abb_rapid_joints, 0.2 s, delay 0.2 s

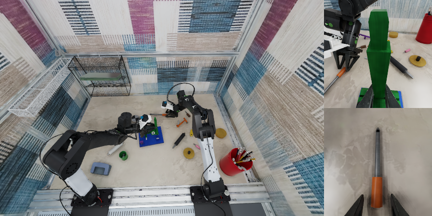R joints 9 146 121 -50 -42 -68, 512 -105 19, 7 69 -72, 99 -12 -1, 38. L joints -29 103 49 32 45 18, 340 -16 132, 24 -93 -28, -97 -24 -1, 16. Camera -45 -60 794, 62 -1 -78, -3 -100 -1
T_ROB_R: MoveAbsJ [9.1,145.7,121.0,-50.2,-41.8,-68.1], vmax, fine, tool0;
T_ROB_R: g_MoveTo 38.4;
T_ROB_L: MoveAbsJ [-28.6,102.9,48.5,32.4,44.6,17.8], vmax, fine, tool0;
T_ROB_L: g_MoveTo 16.4;

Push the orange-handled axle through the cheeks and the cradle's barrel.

T_ROB_R: MoveAbsJ [9.2,146.2,120.7,-49.6,-41.8,-67.4], vmax, fine, tool0;
T_ROB_R: g_MoveTo 33.2;
T_ROB_L: g_MoveTo 0.0;
